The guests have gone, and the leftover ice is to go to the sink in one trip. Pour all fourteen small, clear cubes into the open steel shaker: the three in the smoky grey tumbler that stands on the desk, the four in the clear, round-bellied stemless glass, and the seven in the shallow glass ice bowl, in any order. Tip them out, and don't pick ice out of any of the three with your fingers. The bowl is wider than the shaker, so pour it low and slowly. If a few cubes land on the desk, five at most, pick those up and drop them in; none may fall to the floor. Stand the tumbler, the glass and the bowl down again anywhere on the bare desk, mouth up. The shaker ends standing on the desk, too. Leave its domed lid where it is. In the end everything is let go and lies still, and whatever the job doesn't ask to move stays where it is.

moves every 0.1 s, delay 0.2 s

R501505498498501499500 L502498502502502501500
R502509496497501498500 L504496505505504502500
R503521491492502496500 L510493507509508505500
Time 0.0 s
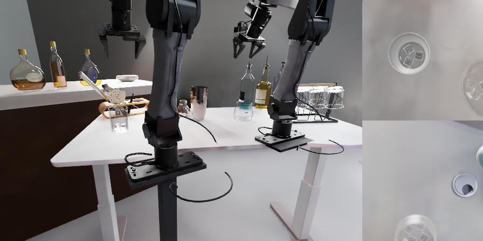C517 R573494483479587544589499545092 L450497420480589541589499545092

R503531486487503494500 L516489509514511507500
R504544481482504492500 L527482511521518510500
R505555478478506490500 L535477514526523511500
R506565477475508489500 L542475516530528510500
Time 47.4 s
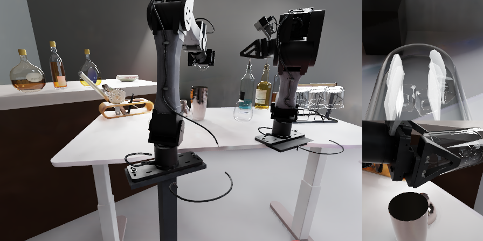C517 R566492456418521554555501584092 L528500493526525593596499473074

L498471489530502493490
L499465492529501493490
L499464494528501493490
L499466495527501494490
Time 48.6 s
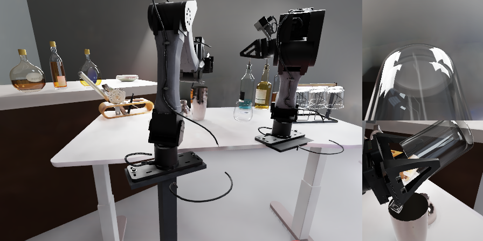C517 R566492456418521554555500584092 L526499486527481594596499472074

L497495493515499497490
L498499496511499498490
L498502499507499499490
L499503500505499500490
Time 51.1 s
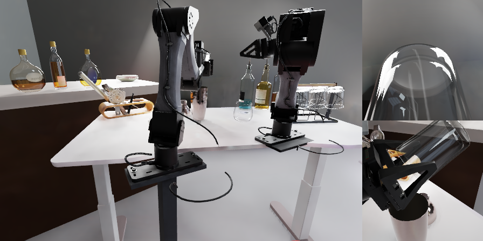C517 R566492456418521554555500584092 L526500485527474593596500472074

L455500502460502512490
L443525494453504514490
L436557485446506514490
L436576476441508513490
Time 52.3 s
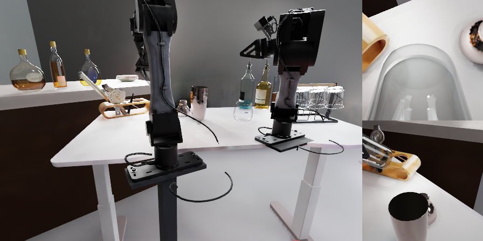C517 R566492456418521554555500584092 L467521472513584553596502473074

L453545416447509505490
L454541413447509505490
L460535418450508504490
L467531423454507503490
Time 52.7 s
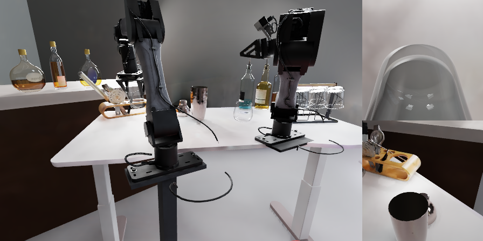C517 R566492456418521554555500584092 L447536457504599514595501469074

L479530439463506501490
L489531452471504500490
L500526462476503498490
L507525466479501496490
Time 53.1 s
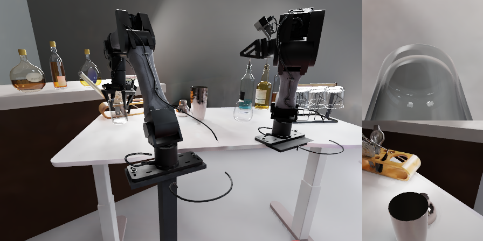C517 R566492456418521554555500584092 L433547444494599484594500465074

L510519469481501495490
L513514469482500494490
L514513469482500493490
L513513469482500493490
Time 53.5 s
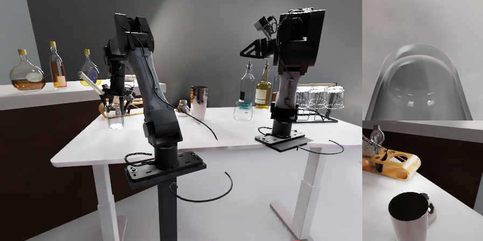C517 R566492456418521554555500584092 L431552442491597479593501464074

L513513469483500493518
L514513469483500493518
L514513469483500493517
L515510471484500492500
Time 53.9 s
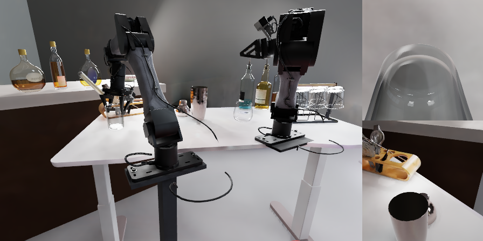C517 R566492456418521554555500584092 L431552442490597478593502464082

L515509472484499492500
L516509471484499492500
L516509471484499492500
L516509471484499491500
L516509471484499491500
L516509471484499491500
L517509472484499491500
L517509472484499491500
L517509472484499491500
L516509471484499491500
L516509471484499491500
L516508472485499492500
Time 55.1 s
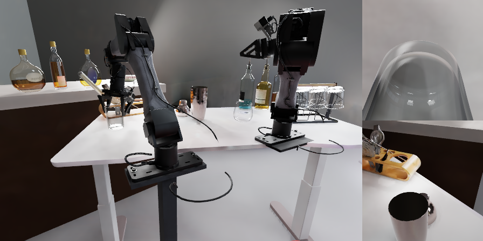C517 R566492456418521554555500584092 L430553442489597477593502463091

L516506472485500492500
L516505472485500492500
L516505473485499492500
L516505473486499492500
L516505473486499492500
L515505472486499492500
L516505473486499492500
L516505473486499492500
L516504473486499492500
L516504473486499492500
L516504473486499492500
L516504473486499492500
L516504473486499492500
L516504473486499492500
L516504474486499492500
L514502475487499493500
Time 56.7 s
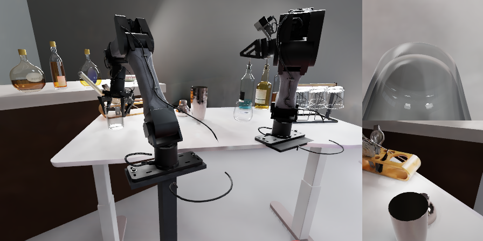C517 R566492456418521554555500584092 L431554441489596475593501463091

L512499479489499494500
L511496481491499495500
L511496481491499495500
L511496481491499495500
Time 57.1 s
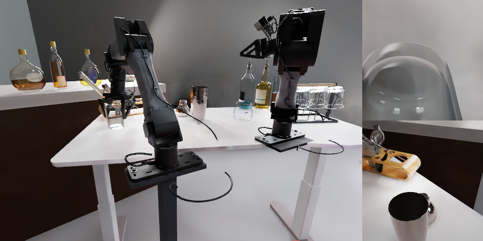C517 R566492456418521554555500584092 L432556439491596472593498463091

L513489481493499494489
L515481482496500492489
L514468484501500491482
L512456488507500491488
L513440490514499489483
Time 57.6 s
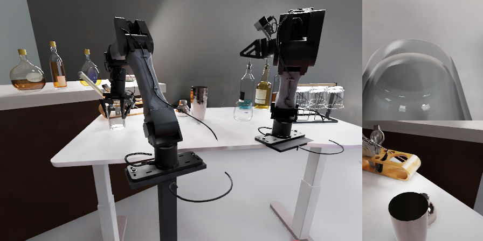C517 R566492456418521554555500584092 L432556438492595470593496464081

L513427493520499489486
L522424497525497491475
L532428499528496493475
L554439497528495494464
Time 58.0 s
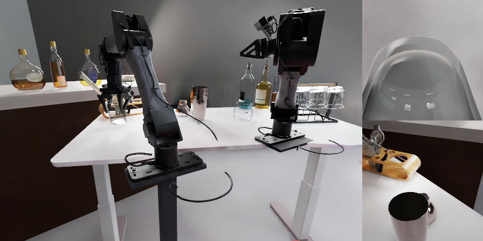C517 R566492456418521554555500584092 L433550437500597476593492465072

L568450496528493494464
L576462497526490495460
L580468501525488496460
L572477501519487497460
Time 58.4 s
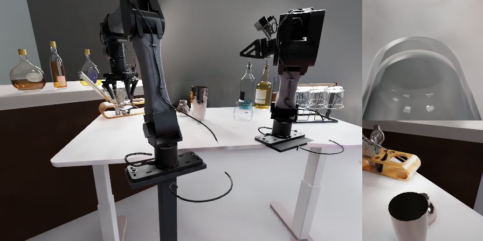C517 R566492456418521554555500584092 L446534432503600499595497470072

L562483500514485498490
L542487503511487498490
L526489505510488498490
L511487507510491499490
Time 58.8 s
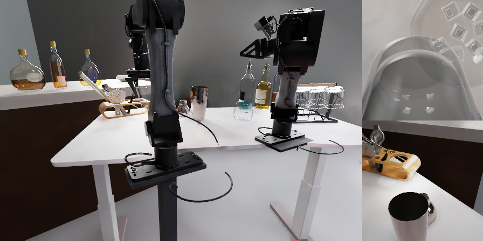C517 R566492456418521554555500584092 L469531429504600509597498476072

L504485507510493500490
L502483507510496500490
L502483507510498500490
L502483506509499500490
